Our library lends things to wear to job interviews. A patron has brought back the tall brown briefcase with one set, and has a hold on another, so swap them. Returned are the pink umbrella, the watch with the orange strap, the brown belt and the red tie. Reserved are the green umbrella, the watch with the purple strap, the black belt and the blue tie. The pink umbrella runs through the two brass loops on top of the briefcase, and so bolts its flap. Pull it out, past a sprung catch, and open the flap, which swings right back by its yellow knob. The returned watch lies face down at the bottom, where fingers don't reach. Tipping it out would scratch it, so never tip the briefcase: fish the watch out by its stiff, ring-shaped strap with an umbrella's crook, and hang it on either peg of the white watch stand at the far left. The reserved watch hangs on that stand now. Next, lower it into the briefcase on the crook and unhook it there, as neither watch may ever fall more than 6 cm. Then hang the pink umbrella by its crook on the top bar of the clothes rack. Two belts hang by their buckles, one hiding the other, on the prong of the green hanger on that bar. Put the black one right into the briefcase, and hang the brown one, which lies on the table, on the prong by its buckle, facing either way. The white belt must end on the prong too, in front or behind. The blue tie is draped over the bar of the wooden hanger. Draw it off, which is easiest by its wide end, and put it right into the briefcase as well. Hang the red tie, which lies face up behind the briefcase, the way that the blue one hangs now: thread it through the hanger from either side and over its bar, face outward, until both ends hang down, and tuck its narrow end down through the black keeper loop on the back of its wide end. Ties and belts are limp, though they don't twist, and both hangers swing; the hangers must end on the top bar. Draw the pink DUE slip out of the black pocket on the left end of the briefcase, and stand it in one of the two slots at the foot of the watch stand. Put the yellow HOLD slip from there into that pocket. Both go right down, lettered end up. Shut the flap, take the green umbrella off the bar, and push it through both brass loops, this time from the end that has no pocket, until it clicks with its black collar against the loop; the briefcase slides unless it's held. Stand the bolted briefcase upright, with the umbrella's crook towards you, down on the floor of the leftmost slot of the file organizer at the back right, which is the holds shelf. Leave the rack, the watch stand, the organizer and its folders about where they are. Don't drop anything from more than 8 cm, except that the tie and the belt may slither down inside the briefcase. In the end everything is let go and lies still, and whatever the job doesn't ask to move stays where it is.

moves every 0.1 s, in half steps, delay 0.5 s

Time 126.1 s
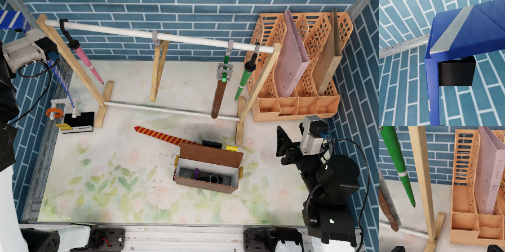C567 R569647314486526596599501515061 L403580333453496588470595488003

hold
hold
hold
hold
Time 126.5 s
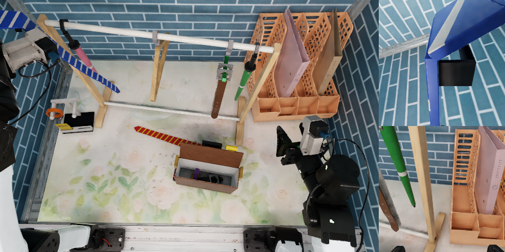C567 R569647314486526596599501515061 L403580333453496588470595488003

hold
hold
hold
hold
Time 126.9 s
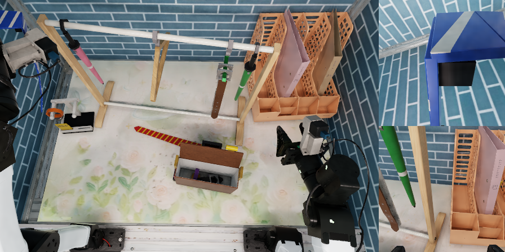C567 R569647314486526596599501515061 L403580333453496588470595488003

hold
hold
hold
hold
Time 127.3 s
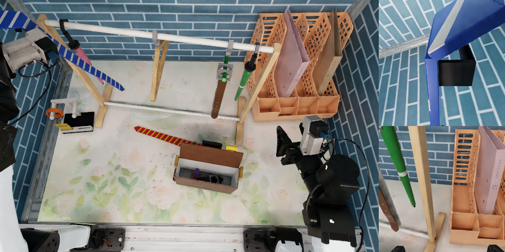C567 R569647314486526596599501515061 L403580333453496588470595488003

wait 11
R495508489497506506460 L524504485502518498497
R489518475496514515460 L551508468501534494497
R471518457495522525468 L578518439501556492497
R462518446496528533487 L596516410503570488497
R447514442496528537493 L601518400503568488497
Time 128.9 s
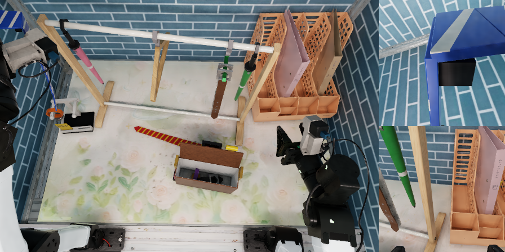C567 R569647314486526596599501515061 L403580333453496588470595488003

R445516442498530538500 L602520404503562488497
R425516444496522539500 L590528423501538490497
R410520450494516537500 L574538441499516490497
R407516460495510531500 L565538452497496490497
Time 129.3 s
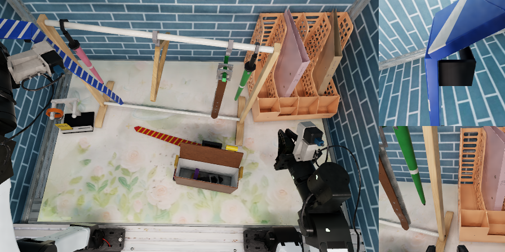C567 R563647310484524596599507515014 L409583328466497594469595492003

R404514473497506527500 L551528452499480490497
R421512497501510522500 L575532467497478494497
R433508516504512522500 L594540477496480496497
R444514535503510512500 L589536482494482501497
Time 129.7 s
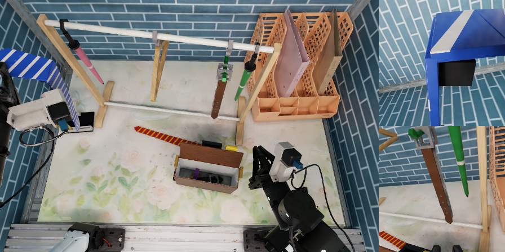C567 R543648297474520594594526521010 L424583310494492600472596506003

R442522543502504504500 L577528485496484500497
R456514537 L558510483500484496497
R467506530502502502500 L552498480501488494497
R486492516502502502500 L548490478501490492497
